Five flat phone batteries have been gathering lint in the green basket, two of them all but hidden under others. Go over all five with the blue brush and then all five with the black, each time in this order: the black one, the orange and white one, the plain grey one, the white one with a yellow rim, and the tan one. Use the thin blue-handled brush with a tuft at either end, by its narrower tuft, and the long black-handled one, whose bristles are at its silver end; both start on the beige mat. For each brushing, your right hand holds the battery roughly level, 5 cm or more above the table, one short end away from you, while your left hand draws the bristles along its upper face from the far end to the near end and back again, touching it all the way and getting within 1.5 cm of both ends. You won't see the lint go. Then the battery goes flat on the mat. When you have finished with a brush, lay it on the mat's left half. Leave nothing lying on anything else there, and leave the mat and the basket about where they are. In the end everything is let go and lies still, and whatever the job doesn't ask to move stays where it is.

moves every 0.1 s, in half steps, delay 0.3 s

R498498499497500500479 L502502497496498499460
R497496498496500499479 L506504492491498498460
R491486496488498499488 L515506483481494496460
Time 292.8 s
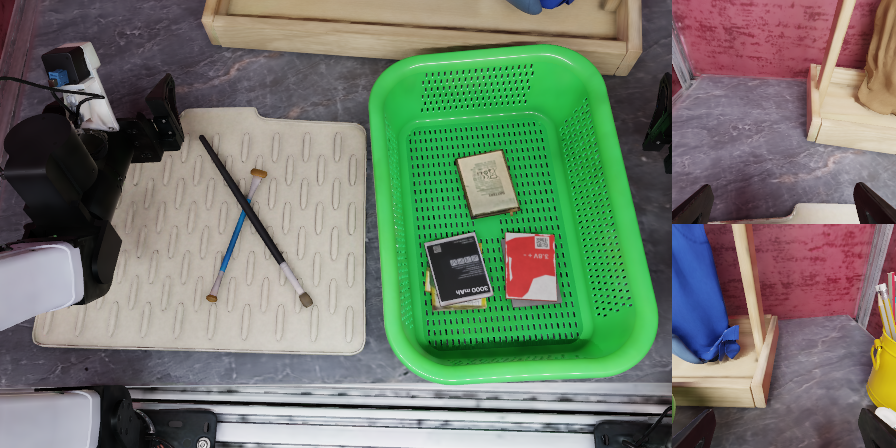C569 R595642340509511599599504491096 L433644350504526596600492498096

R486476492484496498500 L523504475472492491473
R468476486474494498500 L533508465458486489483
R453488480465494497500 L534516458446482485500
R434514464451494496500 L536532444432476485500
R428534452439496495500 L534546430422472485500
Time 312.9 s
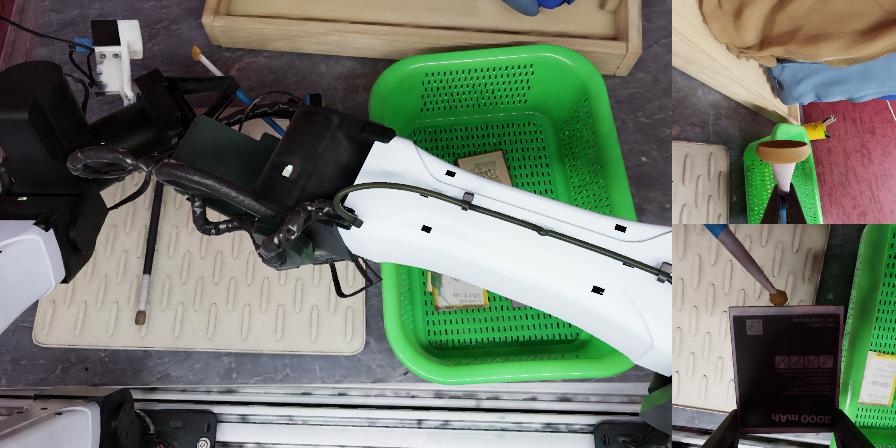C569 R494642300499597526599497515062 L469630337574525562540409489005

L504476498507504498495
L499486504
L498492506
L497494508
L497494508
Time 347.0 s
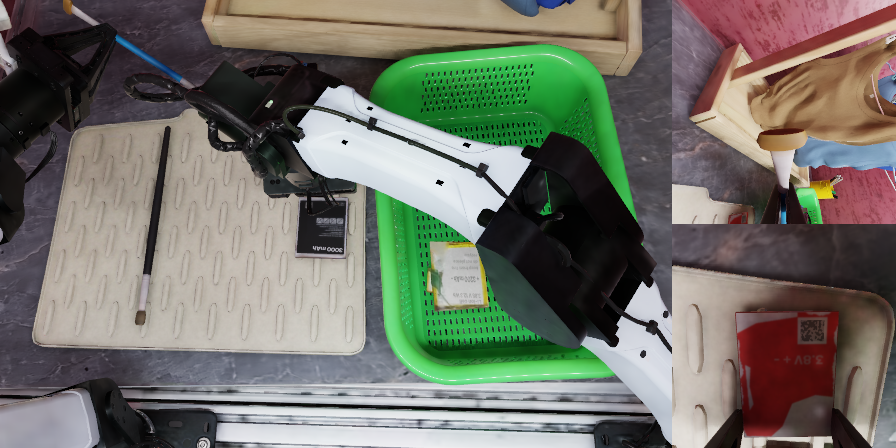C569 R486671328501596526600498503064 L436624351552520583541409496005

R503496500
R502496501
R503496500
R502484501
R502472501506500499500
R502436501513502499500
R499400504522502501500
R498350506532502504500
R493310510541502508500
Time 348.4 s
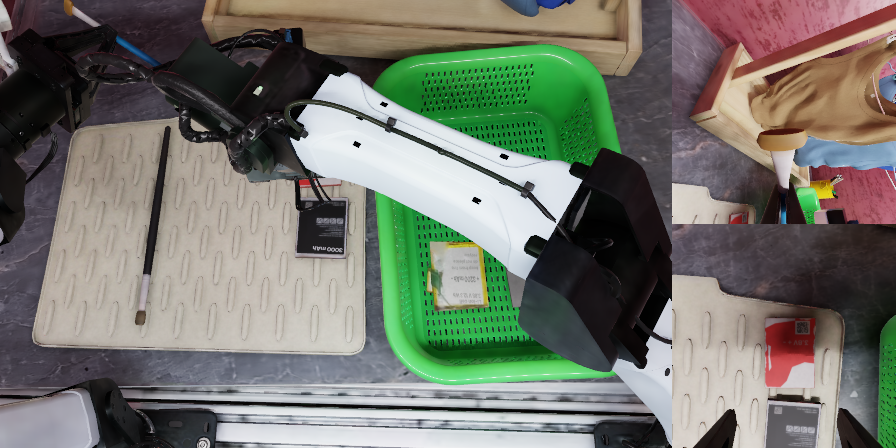C569 R485649328499591541600499504068 L436624351552520583541409497005

R614484443500510500500
R618512438495510504500
R605520441493510510500
R600528442491510516500
R599534443488512516500
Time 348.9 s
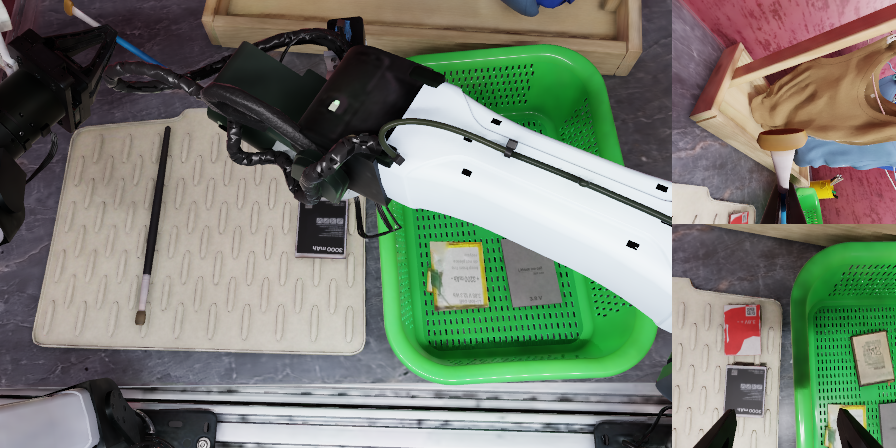C569 R504637317506589545600493501068 L436624351552520583541409497005

R600536442488512516500
R597538439487510515500
R593542442485510514500
R590546442485508514500
R568546455489506512500
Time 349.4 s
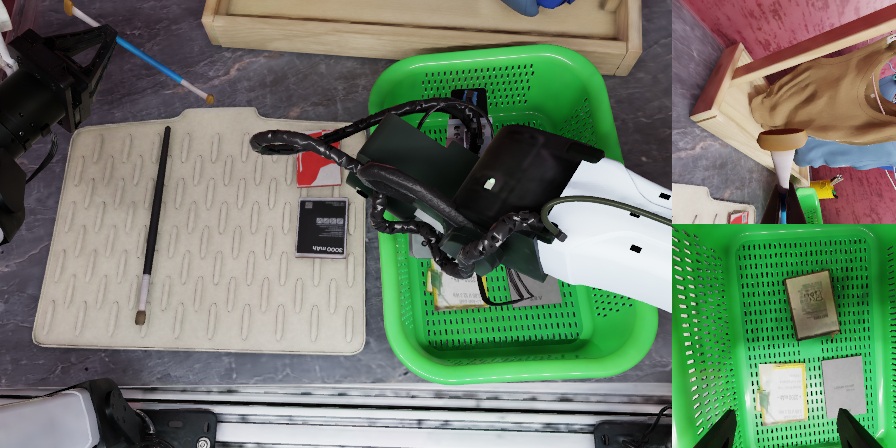C569 R530646302508593536600493496068 L436624351552520583541409497005

R549546464490502510500
R516536485496500509500
R498532499500500507500
R488516509504498508500
R487504511504500508500
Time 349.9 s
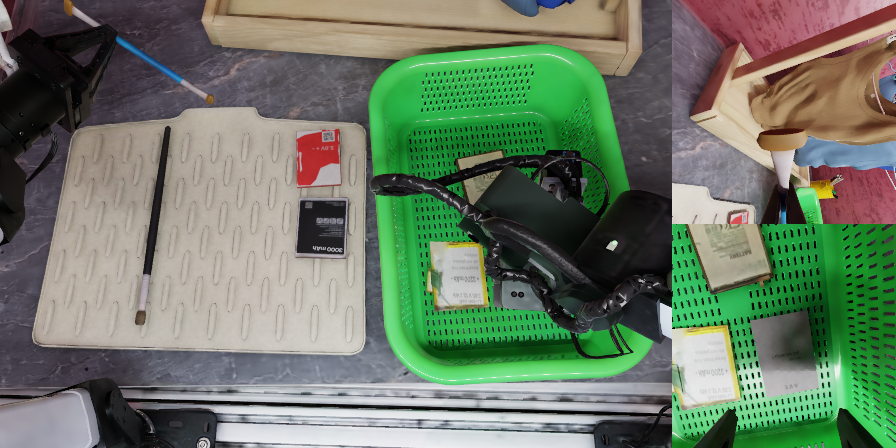C569 R549657290507596525599495491068 L436624351552520583541409497005

R490500507502500507500
R494498505
R495498504
R498498503
hold
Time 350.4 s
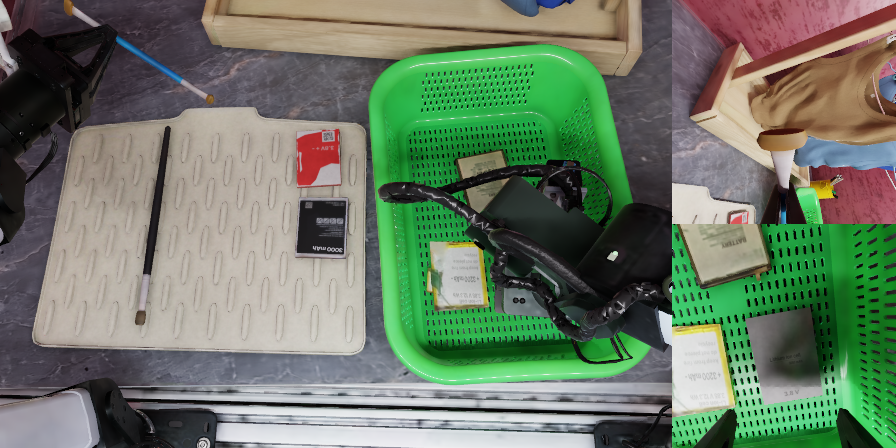C569 R548660290505597526600497491068 L436624351552520583541409497005

hold
hold
hold
hold
R501504498500494500505
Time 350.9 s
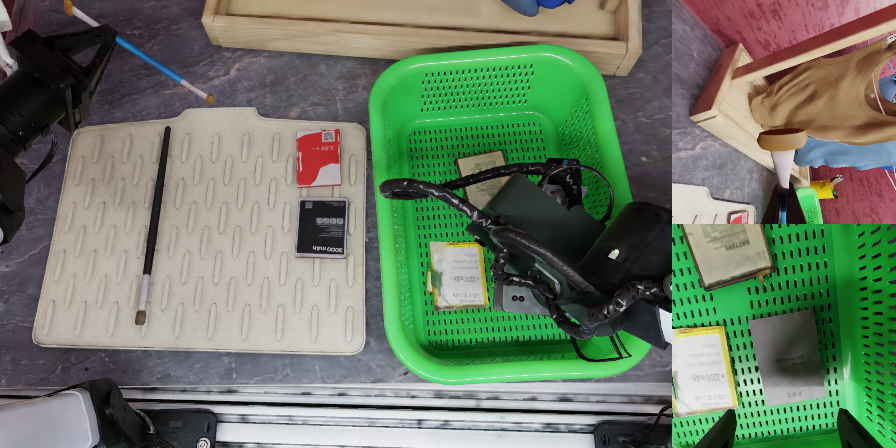C569 R548660291504597526600499491068 L436624351552520583541409497005

R504510498500488500505
R506530495500476500500
R508544493500466500500
R502548497502470501500
R493542502503478502500
R486528509505488504500
R485522511505494504500
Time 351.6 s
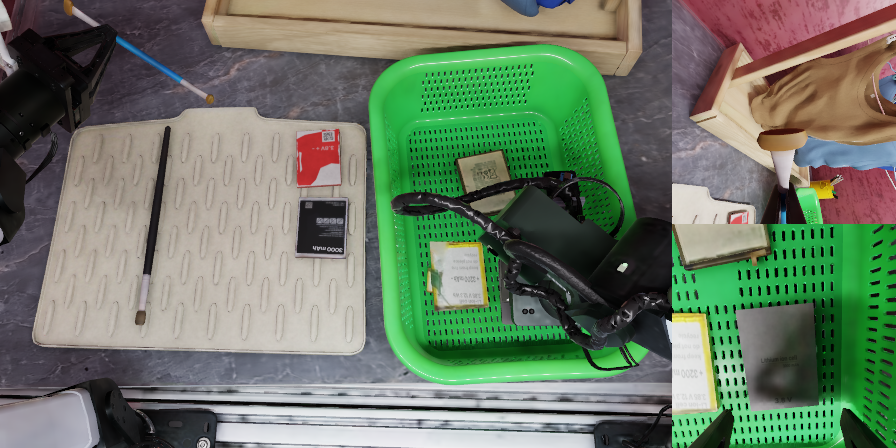C569 R551666289502597524600497501073 L436624351552520583541409497005

R488518509
R492516504
R493510502
R496508502
R497506500
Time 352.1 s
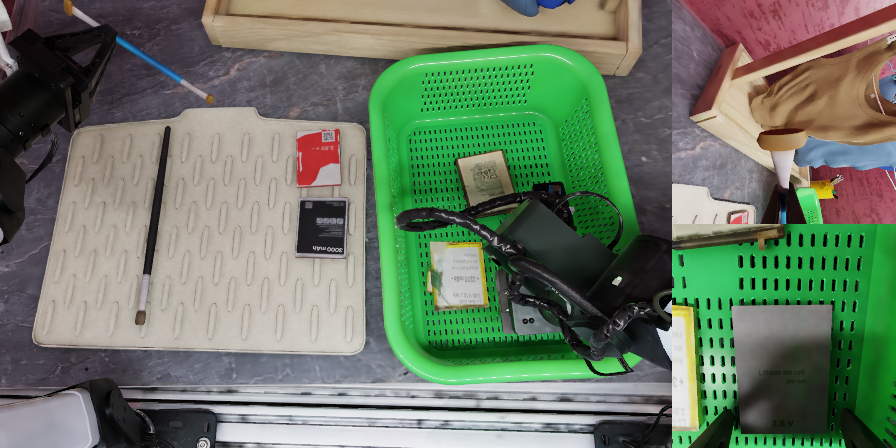C569 R550671289499596526600499508073 L436624351552520583541409497005

R498506499
R498506499
R498506499
hold
hold
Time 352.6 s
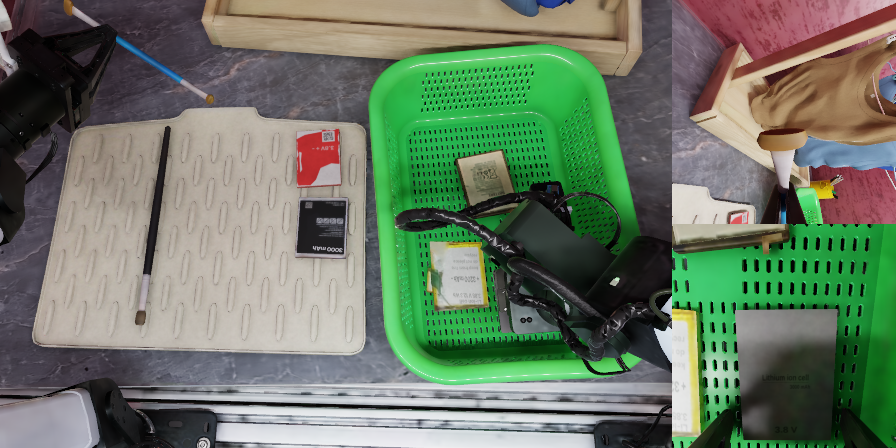C569 R550671290499596527600499508073 L436624351552520583541409497005

R500502500498500499472
R500502500498500499472
R504502498498500499484
R504502498500500497491
R504502498500500497491
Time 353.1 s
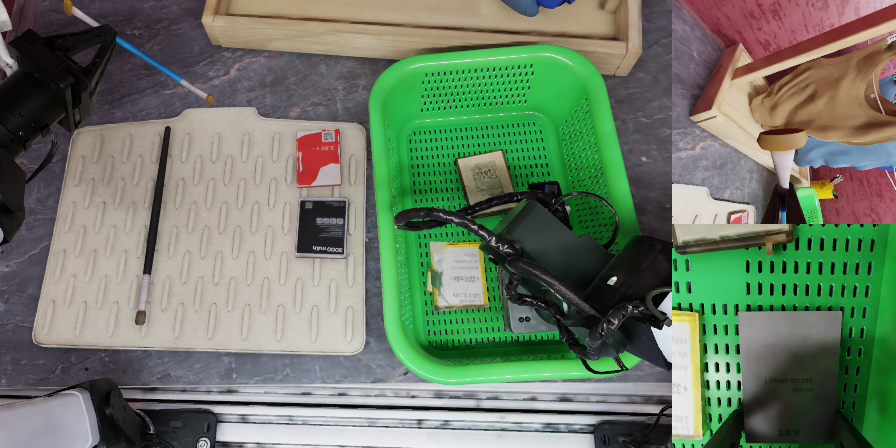C569 R549671290498596527600500508057 L436624351552520583541409497005

R504502498500498497491
R504502498
R504502498
R504488498
R504476498
R497436500
R488398503
R458362514
R438346514
R417362511
